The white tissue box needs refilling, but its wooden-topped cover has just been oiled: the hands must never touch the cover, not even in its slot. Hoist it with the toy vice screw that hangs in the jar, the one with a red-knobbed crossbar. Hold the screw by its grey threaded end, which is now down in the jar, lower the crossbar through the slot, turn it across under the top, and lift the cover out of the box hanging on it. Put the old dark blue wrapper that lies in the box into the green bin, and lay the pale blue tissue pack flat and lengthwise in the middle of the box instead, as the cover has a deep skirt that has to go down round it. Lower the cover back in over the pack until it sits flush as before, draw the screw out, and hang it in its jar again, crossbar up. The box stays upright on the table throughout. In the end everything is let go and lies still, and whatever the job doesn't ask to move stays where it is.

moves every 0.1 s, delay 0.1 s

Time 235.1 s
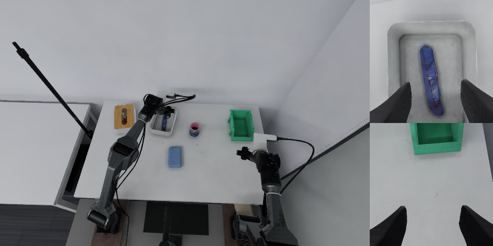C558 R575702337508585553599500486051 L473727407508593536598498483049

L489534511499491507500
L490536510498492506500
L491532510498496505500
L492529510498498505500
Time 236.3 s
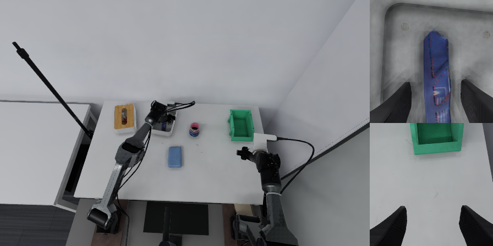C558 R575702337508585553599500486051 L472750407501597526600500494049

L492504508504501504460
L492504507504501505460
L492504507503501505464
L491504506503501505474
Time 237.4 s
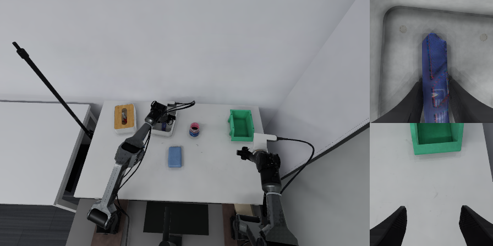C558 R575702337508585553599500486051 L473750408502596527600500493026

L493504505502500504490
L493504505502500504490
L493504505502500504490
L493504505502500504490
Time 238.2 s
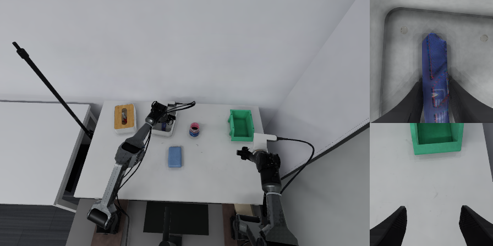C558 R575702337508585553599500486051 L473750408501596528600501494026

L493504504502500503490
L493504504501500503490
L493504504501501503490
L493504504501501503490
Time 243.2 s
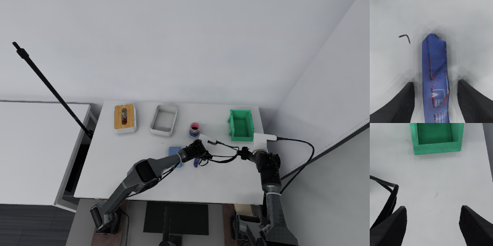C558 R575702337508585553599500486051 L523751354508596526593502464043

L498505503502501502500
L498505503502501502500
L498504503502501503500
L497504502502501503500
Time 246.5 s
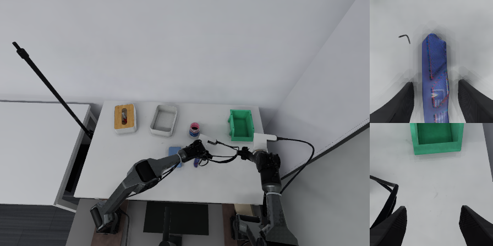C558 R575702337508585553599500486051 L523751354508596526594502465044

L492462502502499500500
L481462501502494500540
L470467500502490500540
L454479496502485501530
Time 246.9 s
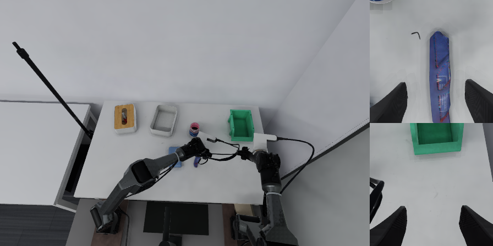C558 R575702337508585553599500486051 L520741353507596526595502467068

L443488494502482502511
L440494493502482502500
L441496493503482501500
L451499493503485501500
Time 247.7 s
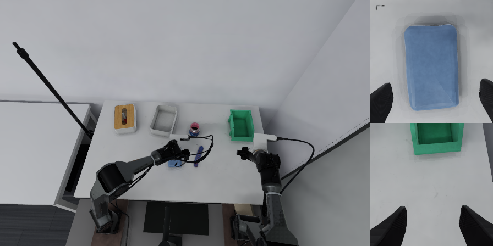C558 R575702337508585553599500486051 L491737346499596526600501500087

L495504504502500503500
L496503505502501503500
L496503505502501503500
L496503506502501503500
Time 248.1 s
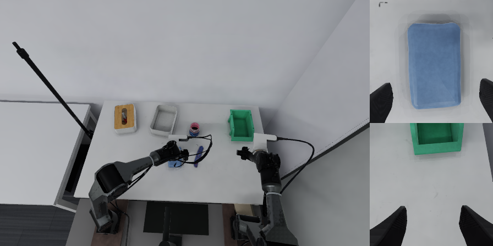C558 R575702337508585553599500486051 L490737346500596527600500502087

L496503506502501503500
L496503506501501504500
L496503505501501504500
L496503505501501504500
L496503505501501504500
L496503505501501504500
L496503505501501504500
L496503505501501503500
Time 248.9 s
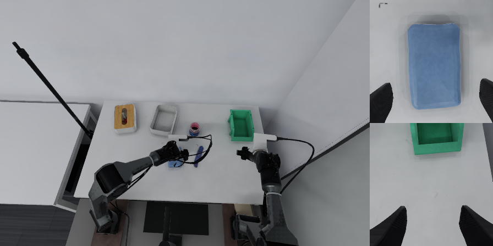C558 R575702337508585553599500486051 L490737346499596527600500502088

L497504503
L498504502
L498504501
L498504501
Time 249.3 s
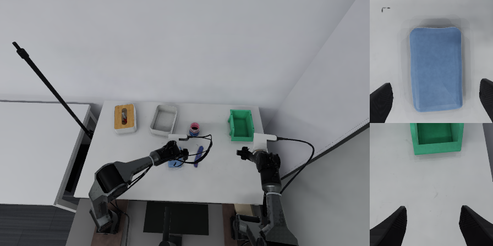C558 R575702337508585553599500486051 L490736347498596528600501501088

L499504501
L499504501
L499504501
L499504501
L499503501
L499503501
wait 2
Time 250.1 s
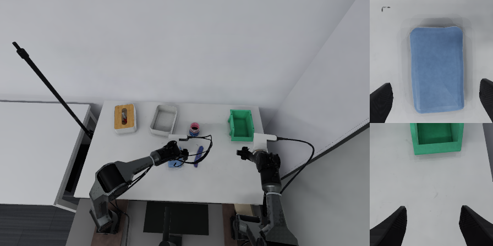C558 R575702337508585553599500486051 L490737347498596528600502501088

hold
L500503502
L501506503
L503513505501500499500
L504518507501500497500
L504521508
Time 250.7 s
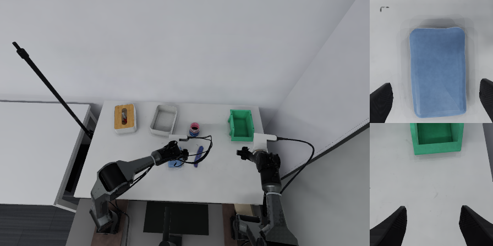C558 R575702337508585553599500486051 L490740348498596528600502501088

L501524507
L500523506
L500520505
L500514503
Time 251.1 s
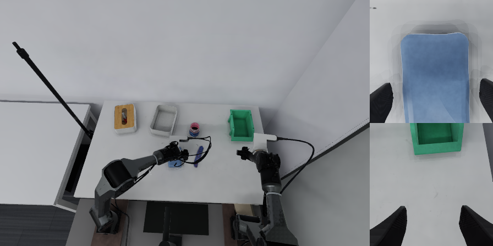C558 R575702337508585553599500486051 L490748350499596528600501501088

L501508502
L501504500
hold
L500501499500499499460
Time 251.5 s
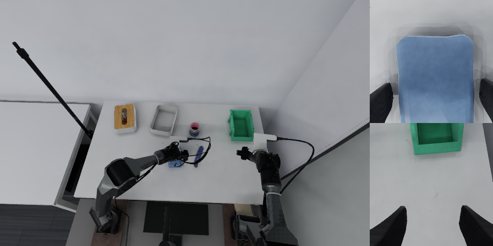C558 R575702337508585553599500486051 L490750351499596528600501501088

L500500499500499499460
L500500499500499499460
L500501499500499499460
L500501499500499499460
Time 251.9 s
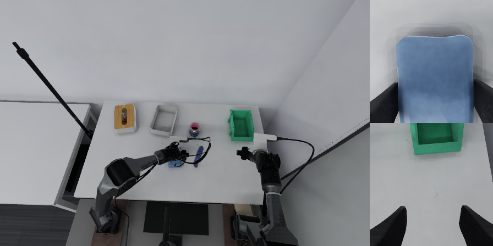C558 R575702337508585553599500486051 L490750351499596528600501501071

L500500499500499499460
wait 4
L500498499
L501495499
L501486499
L502477500
L502463502500500498490
L503451503501500497490
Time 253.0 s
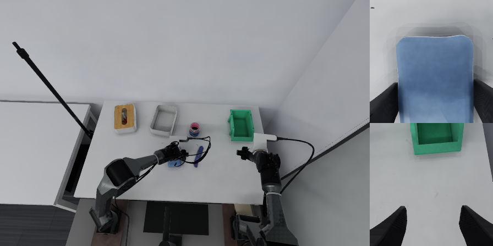C558 R575702337508585553599500486051 L490747351498596528600502502071

R495501502499501501500 L503445508501501497490
R491503505498501502500 L502444512501501497490
R479508510495503504500 L500451525501503498490
R471512514492503504500 L499458535502505498490
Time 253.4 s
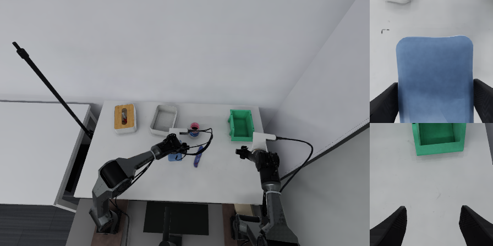C558 R572703339506586551599503485051 L491731356500596529600499501071

R459518516489505505500 L495470551503507498490
R452521517487506505500 L492483561503508498490
R446524514486507503500 L486492568503509499490
R445525511487508501500 L482494570504510499490
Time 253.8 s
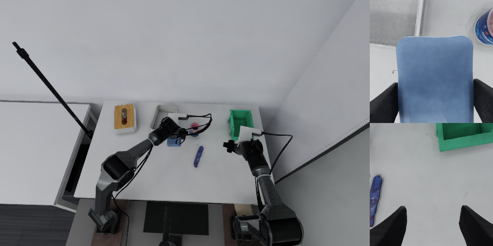C558 R559708345502591542598507480051 L489725373503595531600498496071

R445526506489508499500 L477492569506511499490
R445526502490508497500 L473490567508511498490
R448526496492508496500 L474488557508510498490
R451526493493508494500 L476486550508509498490
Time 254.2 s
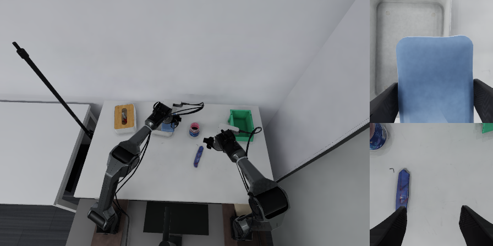C558 R538718350502595530596507471051 L480728396505594533599500486071

R461526491495507494500 L484484535507507498490
R470526491496505494500 L492482524507506497490
R485522492497503495500 L501480513506505496490
R493518494499502496500 L507478507506504496490
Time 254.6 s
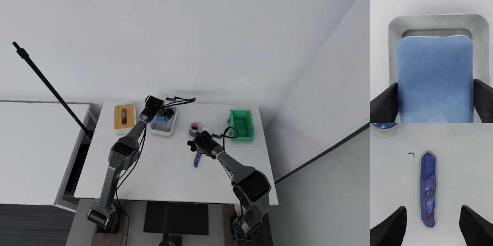C558 R523730349507597523593502464051 L472731407505593535598502481071

R500510497 L509477504506503496490
R504505496501499497500 L509476503506502496490
R508501495500499497500 L509476503505502495490
R510498494500499496500 L509476503505502495490
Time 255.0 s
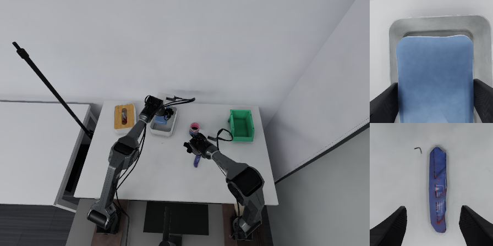C558 R519735350506597523593503463051 L472731407506593535598502480071

R510496493500499496500 L509476503506502496490
R510495493500499496500 L510477503506502496490
R511495493500499496500 L509477503506502496490
R510494493500499496500 L509476504506502495490
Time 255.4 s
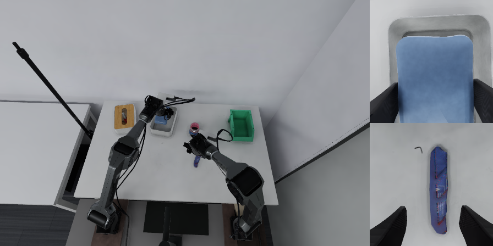C558 R519736350506597523593503463051 L472731407506594535598502480071

R510494493500499495500 L509476504506502495490
R511494494500499495500 L509475504506502496490
R510494494500499496500 L510475504506502496490
R510494493500499496500 L509475504506502495490
R510494493500499496500 L509476504506502495490
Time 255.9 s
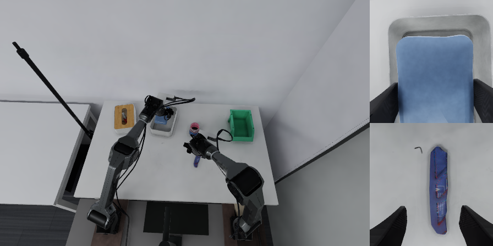C558 R519736350506597523593503463051 L472731407506593535598501480071

R510494493500499496500 L509477504506502496490
R510494493500499496500 L509477503506502496490
R510494493500499496500 L509477503506502496490
R509493494500499496500 L509477504506502496490
R507493496 L509475504506501495490
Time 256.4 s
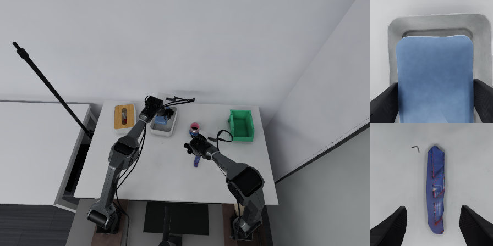C558 R520736349507597523593502464051 L472732407506594535598502480071

R505496497 L509475504506501495490
R503497498 L509475504506502495490
R503498498 L509475504506502495490
R503498498 L509475504506502495490
R503498498 L510475504506502495490
R503498498 L510475504506502496490
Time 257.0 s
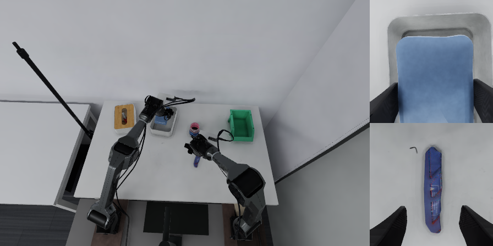C558 R521735349508597524593501464051 L472732407506594534598501479071

R503498498 L508476504506501496490
R502498498 L507478504506501496490
R501498498 L506479503505501497490
L506479503505501497490
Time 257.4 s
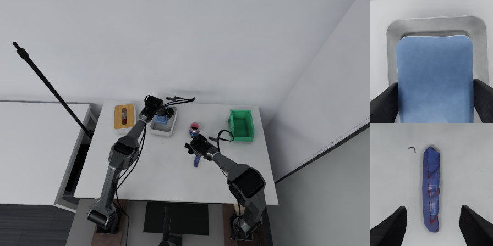C558 R521734348509597523593500464051 L472731407507593535598501479071

L506479503505501497490
L506479503505501497490
L506479503505501497490
L506481502504501497490
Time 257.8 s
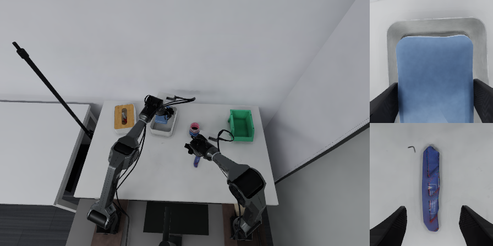C558 R521734348509597523593500464051 L473729408507593536598500479071

L505486502503501497490
L504493501
L503498500
L502499500
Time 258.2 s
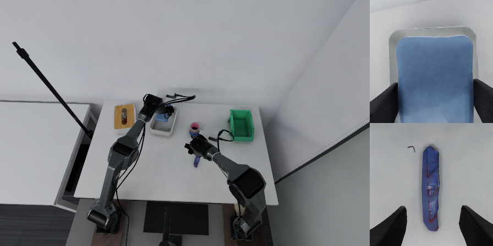C558 R521734348509597523593500464051 L474726408509592538598499479071

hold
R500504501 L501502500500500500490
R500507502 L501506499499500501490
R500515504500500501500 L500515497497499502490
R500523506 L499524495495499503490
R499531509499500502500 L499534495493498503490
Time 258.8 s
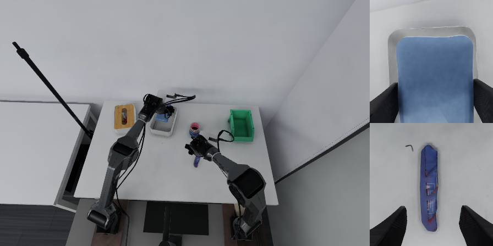C558 R522736348509597523593500464051 L474727408509592538598499479071

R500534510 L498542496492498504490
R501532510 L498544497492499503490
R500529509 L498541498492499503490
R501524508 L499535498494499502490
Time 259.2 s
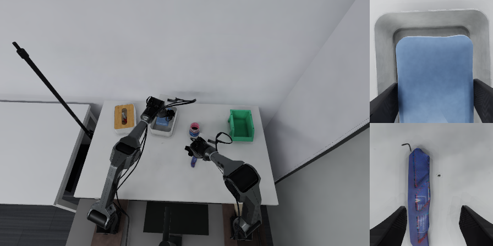C558 R522746350508597522594500465051 L474738407506595531598500480071

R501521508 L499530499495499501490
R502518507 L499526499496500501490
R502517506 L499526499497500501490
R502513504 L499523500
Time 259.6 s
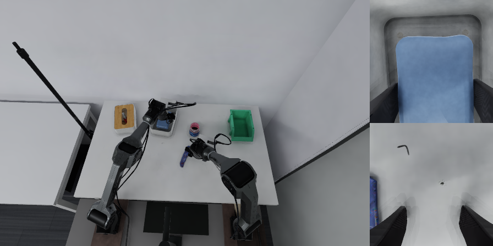C558 R522750351508597522594500465051 L473744407505596528598501480071

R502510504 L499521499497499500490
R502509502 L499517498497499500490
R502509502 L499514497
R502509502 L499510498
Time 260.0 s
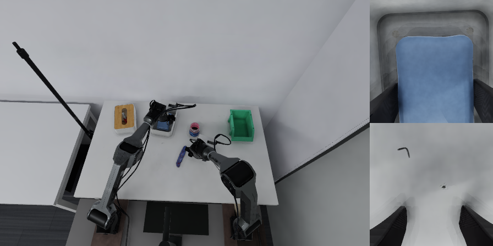C558 R522751352508597523594501465051 L474748407505596528598501480071

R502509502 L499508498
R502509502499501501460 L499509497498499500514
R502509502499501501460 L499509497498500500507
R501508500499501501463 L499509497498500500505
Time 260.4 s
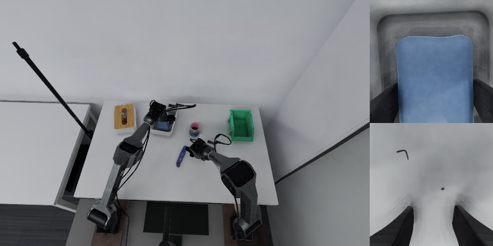C558 R522751352508597523593501464027 L474747407505596528598501480074

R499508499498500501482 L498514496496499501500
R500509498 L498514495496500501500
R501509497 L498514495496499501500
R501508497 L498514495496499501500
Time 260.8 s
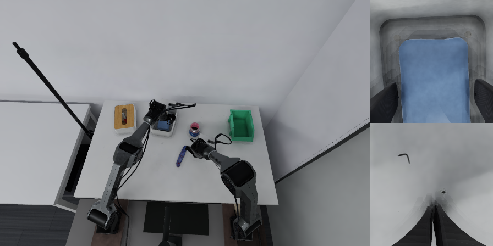C558 R522751353507597524593502465000 L474746408506595529598500480076

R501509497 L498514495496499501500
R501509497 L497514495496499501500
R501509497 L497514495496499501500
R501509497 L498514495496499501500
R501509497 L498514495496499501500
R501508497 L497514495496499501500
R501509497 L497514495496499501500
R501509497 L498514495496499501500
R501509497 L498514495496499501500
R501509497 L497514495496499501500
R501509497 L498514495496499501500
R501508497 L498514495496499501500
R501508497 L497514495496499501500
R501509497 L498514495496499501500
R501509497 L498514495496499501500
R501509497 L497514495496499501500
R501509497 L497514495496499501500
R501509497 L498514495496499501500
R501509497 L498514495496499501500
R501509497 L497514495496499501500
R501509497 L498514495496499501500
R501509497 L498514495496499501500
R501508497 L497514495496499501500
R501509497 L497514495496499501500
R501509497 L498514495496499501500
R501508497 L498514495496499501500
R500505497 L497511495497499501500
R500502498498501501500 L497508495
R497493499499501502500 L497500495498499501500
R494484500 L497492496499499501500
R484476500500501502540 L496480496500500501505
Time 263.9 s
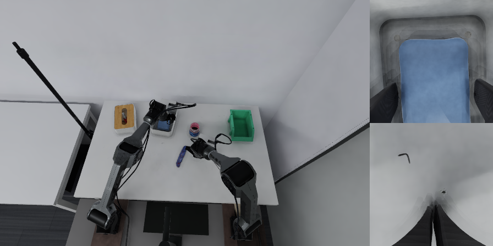C558 R522750353507597523593502464000 L474746408506595529598500480076

R473470501501501503540 L497470496502500501505
R459470497501502503540 L496460497504500500500
R449474492500503502520 L496455498506500500500
R448479488498503501506 L486462498505504499460
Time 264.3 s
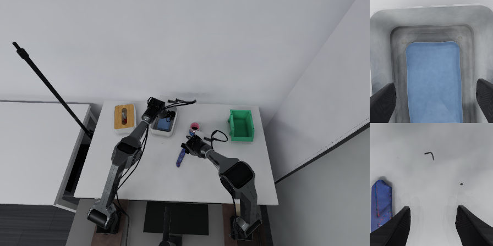C558 R512742354507597525593503464049 L474734408507594533598500480081

R452485485497503501500 L475470497503508498460
R464489486498502501500 L457486495501514495473
R475491489498502501500 L443499495499518491492
R486494493 L435505493501519489500
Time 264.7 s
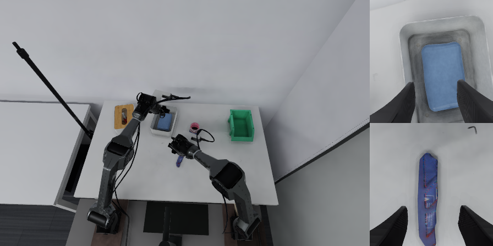C558 R499739350507597523593502462049 L463725406516592534594495467041

R492495496 L433505492504519487500
R495496498 L435500490510516486500
R496495498 L438495489514513485500
R496495498 L439492488518508487500
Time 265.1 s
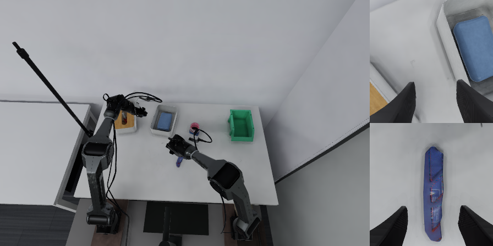C558 R498739350508597522592501462049 L441725404533588535586487451041

R496495498 L440490488520504489500
R496495498 L448495490519500492500
R496495498 L456500493517498493500
R497496498 L473510498511498495500
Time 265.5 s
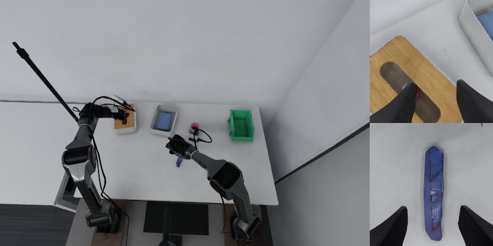C558 R498739349507597522592502461049 L417720401541574553583494445041

R498497499 L487517502507499496500
R499497500 L500518504503500495500
R499497500 L505519503501500494500
R499497500 L507517502498500493500
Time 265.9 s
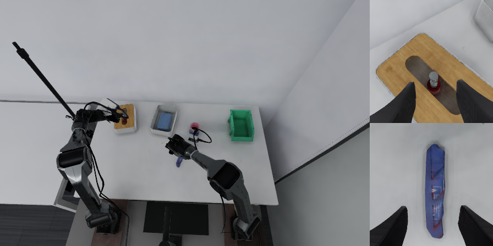C558 R497739349507597522592502461049 L412722402539570560583502444041

R499498500 L508517500497499492500
R499498500 L509515499496499492500
R499498500 L508514499496499492500
R499497500 L509513499496500491500
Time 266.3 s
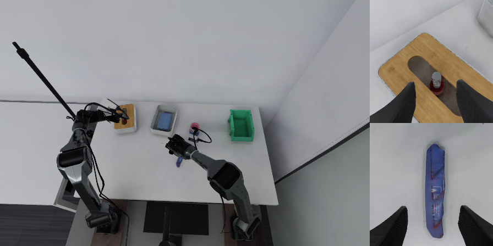C558 R497739349507597522592502461049 L412723402538570561583503445041

R499497500 L509513499496500491500
R499498500 L510513499496500491500
R499498500 L509513499496500491500
R499498500 L509513499497500491500
R500498500 L510513498497500491500
R500498500 L510513498496500492500
R500498500 L510513498496500491500
R500498500 L509513498496499491500
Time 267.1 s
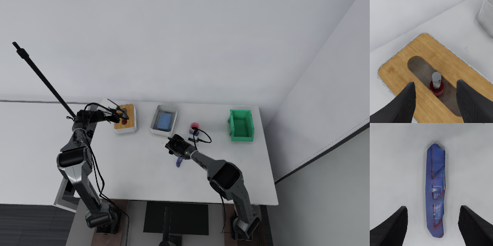C558 R497738349507597522592502461049 L412723402538570561583503444041

R500498500 L509513498496500492500
R500498501 L509513499496500492500
L509513499496500491500
L509513498496500491500
L509513498496500492500
L509513498496500492500
L509513499496500491500
L509513499496500491500
L509513498496500492500
L509512498496500492500
L509512499496500491500
L509512499496500491500
L509512498496500492500
L509512499496499492500
R501503501 L510514501497499491500
R502507501501500499500 L511516503497499491500
R504515503 L513519508497499491500
R507523505501500497500 L515523512497499490500
R508528506501499497500 L516523514498500491500
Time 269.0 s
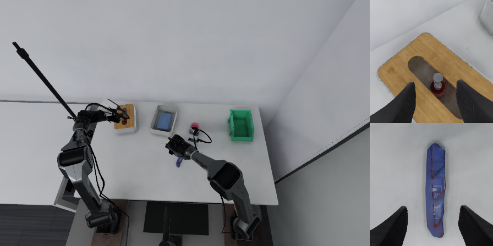C558 R497740349507597522592502461049 L413725404538570561584502445041

R508531507501499496500 L516522514498500492500
R507530506500500497500 L514519512498500493500
R506527506 L514518510498500494500
R506524505 L513515507498500494500
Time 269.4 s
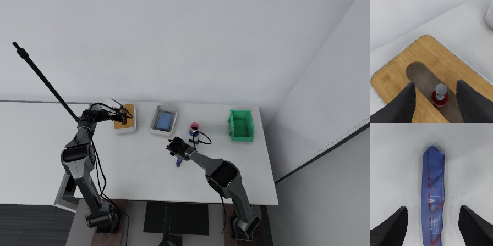C558 R498746350508597522592501462049 L414729408538569561584503445041

R505522504 L512514505498500494500
R505518503 L511512503498500493500
R504515502 L510511502498500493500
R505512501 L510510501498500492500
